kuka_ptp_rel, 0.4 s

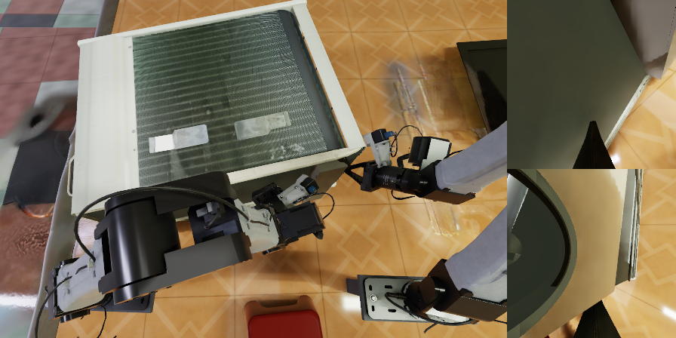R joints -10 124 29 29 -45 -14, 300 -243 246, 40 65 -64, 37 -76 -53, 0. L joints -71 136 64 3 -47 -6, 250 -35 241, 77 2 -64, -52 -55 -65, 0. Camera 54 0 887, 36 2 -93, 3 -100 -1

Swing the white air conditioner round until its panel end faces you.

R: PTP_REL {A1 1.22, A2 -0.46, A3 1.49, A4 1.25, A5 -0.76, A6 1.73}
L: PTP_REL {A1 1.34, A2 0.19, A3 0.13, A4 0.30, A5 -2.02, A6 -0.15}
